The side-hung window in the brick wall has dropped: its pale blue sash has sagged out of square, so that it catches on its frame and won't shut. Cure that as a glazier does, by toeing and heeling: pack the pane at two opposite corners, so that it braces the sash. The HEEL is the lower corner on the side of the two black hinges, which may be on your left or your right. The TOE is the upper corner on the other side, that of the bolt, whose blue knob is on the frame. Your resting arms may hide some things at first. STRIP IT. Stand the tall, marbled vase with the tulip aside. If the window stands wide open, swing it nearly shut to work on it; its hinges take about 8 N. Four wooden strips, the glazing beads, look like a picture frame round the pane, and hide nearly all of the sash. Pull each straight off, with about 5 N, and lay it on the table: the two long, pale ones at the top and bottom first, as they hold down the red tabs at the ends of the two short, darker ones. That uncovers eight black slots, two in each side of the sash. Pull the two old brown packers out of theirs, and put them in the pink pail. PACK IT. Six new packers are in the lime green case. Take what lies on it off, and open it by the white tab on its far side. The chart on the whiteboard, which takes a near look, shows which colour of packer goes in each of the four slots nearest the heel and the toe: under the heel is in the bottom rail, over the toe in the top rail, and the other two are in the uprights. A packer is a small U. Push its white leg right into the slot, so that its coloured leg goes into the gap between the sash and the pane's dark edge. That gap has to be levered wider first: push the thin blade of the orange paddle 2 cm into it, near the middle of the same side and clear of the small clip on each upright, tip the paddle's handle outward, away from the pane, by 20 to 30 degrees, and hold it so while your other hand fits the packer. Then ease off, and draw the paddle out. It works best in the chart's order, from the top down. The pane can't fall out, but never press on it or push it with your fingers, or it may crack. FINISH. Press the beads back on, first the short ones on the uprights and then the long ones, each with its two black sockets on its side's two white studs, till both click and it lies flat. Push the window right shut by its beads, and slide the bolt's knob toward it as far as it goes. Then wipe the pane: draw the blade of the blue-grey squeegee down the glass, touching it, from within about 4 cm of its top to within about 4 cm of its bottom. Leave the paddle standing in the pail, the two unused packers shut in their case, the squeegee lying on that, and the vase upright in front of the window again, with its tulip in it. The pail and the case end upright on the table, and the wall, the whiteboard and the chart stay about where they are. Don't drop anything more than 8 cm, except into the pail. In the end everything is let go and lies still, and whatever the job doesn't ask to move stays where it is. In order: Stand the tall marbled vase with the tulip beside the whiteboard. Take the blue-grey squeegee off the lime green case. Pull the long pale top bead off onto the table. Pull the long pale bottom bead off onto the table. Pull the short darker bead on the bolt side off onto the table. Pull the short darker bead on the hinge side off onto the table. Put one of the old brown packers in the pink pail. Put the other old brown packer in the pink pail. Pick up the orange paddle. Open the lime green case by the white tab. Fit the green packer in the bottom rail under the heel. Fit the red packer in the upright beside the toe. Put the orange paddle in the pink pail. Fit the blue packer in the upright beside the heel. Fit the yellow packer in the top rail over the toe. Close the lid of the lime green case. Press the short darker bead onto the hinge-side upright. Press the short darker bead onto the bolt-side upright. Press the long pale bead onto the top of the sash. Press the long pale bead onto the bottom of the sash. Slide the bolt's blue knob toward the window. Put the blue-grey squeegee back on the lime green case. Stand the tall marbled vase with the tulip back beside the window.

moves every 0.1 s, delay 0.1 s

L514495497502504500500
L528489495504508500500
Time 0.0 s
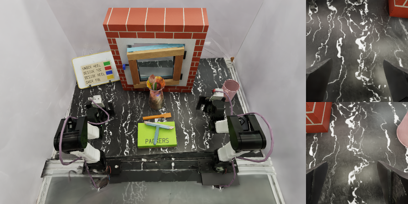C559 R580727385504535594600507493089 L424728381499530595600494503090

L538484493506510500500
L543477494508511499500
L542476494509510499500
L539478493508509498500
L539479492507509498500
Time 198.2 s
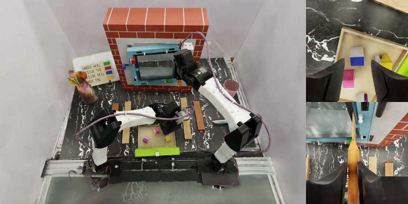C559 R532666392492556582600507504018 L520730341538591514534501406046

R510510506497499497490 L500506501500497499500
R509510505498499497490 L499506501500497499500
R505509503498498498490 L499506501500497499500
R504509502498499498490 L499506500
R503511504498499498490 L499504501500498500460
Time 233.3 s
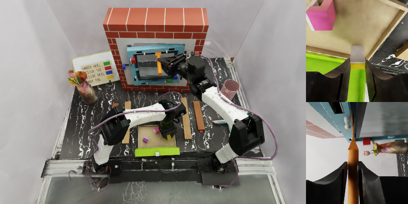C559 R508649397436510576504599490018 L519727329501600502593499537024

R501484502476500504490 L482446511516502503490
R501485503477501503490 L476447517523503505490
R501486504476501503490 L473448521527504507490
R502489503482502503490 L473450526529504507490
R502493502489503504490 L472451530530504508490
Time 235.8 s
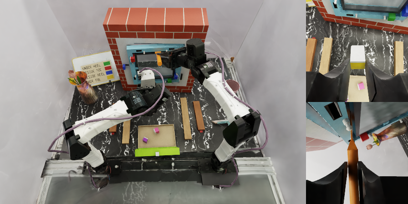C559 R508644398435535568502590456018 L494670364493545589599496510024

R501497501 L483449542527500503490
R501497501 L483451540526499502490
R501497501 L483447540527499502490
R502498501 L483445540527500501490
R501498501 L483448537526500501490
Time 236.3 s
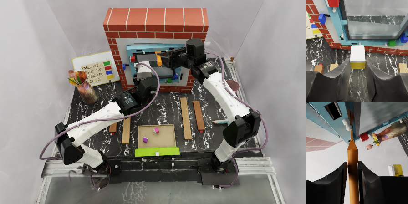C559 R508644398435535568502590456018 L489660377494524597600501506024

R501498501 L485451535523501500490
R501498501 L489455532521502499490
R501498501 L493462528516502498490
R501498501 L495472526512501498490
R501498501 L498481524509501498490
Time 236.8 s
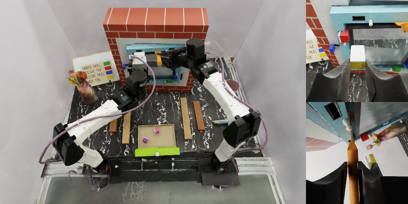C559 R508644398435535568502590456018 L484650389494505600600502506024

R501498500 L501486525507501498490
R501498501 L500483519507501497490
R501498500 L499479517507501496490
R501498500 L499477515507501496490
R501498500 L499477517507500496490
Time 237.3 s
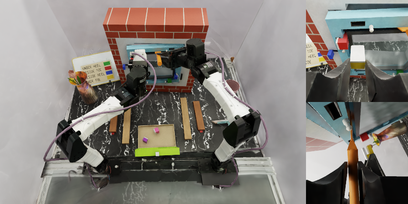C559 R508644398435535568502590456018 L484651394495504600600503505024

R501498501 L498481514507500497490
R501498500 L498483514506500497490
R501498500 L498483513506500497490
L498482515506500497490
R501498500 L498483516506500497490
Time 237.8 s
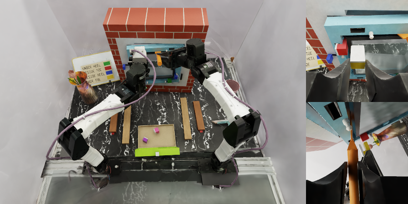C559 R508644398435535568502590456018 L484650398495504600600503505024

L497482513506500497490
L497482510506500497490
L498481507507500497490
L498481506507499497490
L498482506507499497490
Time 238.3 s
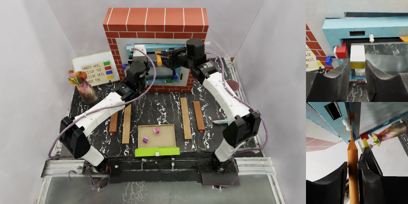C559 R508644398435535568502590456018 L484651400496504600600503504024

L498483506506499497490
L498486504505500497490
L499491502503500498490
L500497500
hold
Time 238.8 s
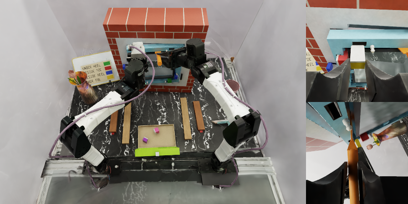C559 R508644398435535568502590456018 L483646401495499600600500505024

hold
L501502499
L500502499
L500502499
L500502499
L500502499
L500502499
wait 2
L501502501498501501490
L501503502497501501490
L501502502
L500501502
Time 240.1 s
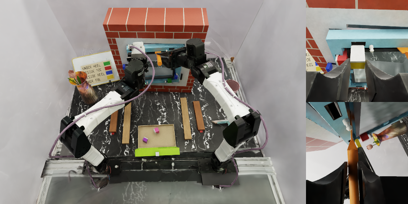C559 R508644398435535568502590456018 L484646401496499600600501504024

L500502503
L499503503
L499502503
L499502503
L500501502
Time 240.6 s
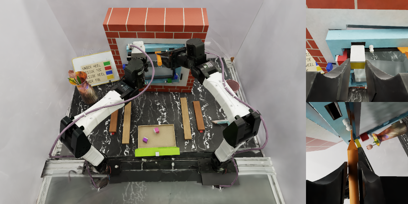C559 R508644398435535568502590456018 L484646402496500600600501504024

hold
hold
hold
hold
L500500501
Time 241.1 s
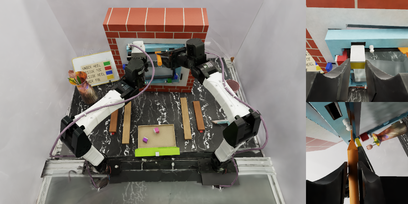C559 R508644398435535568502590456018 L484647402496501600600501504024

L500500502
L500500503
L500499504
L500499503
L500499502
L500499502
L500499502
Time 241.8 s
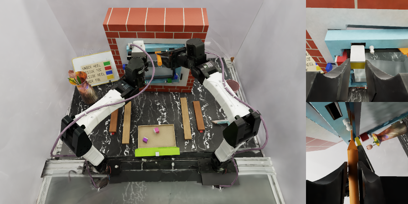C559 R508643398435535568502590456018 L484647403496501600600501504024

L500499502
L500499502
L500499502
L500499502
L500499502
L500499502
L500499502
hold
L500499501
L500499502
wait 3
L500499503
L500499505
L500499507
L500499508
L500499508
L500499508
L500499508
L500499508
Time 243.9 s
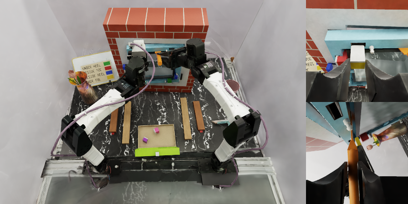C559 R508643398436535568502590456018 L484647403496502600600502504024

L500499507
L500499508
L500499508
L500499508
L500499508
L501499507
L500499507
L500499508
L500499508
L501499502
L501499497
L500500493
L500499493
L500500491
L500500488
L500500485
L500500482
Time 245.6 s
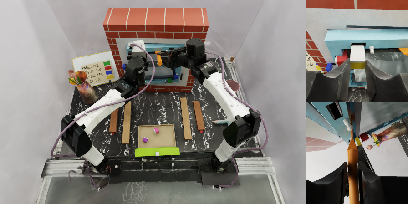C559 R508643398436535568502590456018 L484647403496501600600501504024

L500500479
L499499480
L499496482
L499495483
L498496484
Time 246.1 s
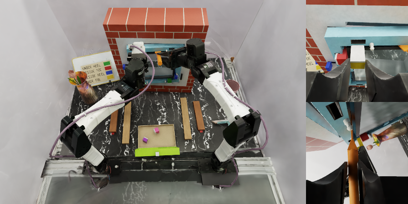C559 R508643398436535568502590456018 L484648402496501600600501504024

L498496485
L498496485
L498496487
L497498492
L497502497
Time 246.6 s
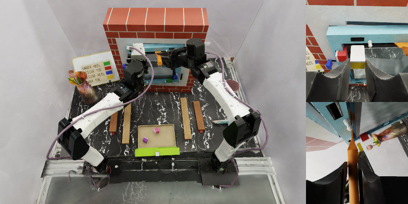C559 R508643398436535568502590456018 L484646398497500600600500503024

L499505501
L501505501
L501503501
L502503501
L502503501
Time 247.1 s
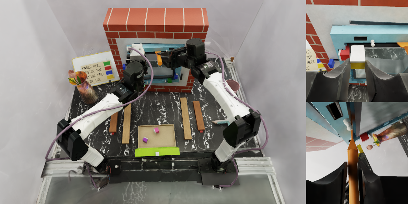C559 R508643398436535568502590456018 L483646398496500600600500504024

L502503501
L502503501
L502503501
L502503501
L502502501
L501502501
L501502501
L501502505
L501502508
L500501510
L499497511
L498492511
L496487512503501498490
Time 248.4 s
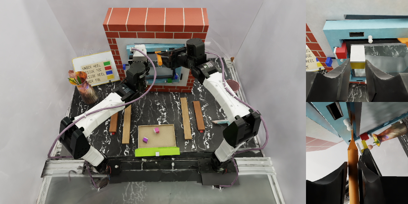C559 R508643398436535568502590456018 L485650399496503600600503504024

L496485510503501497490
L496484507503501497490
L497483505503501497490
L497484504503500497490
L497485504503500498490
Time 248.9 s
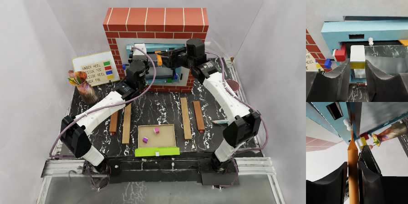C559 R508643398436535568502590456018 L484650401496503600600503504024

L497487504503500498490
L497488503502500498490
L498492502
L499495501
hold
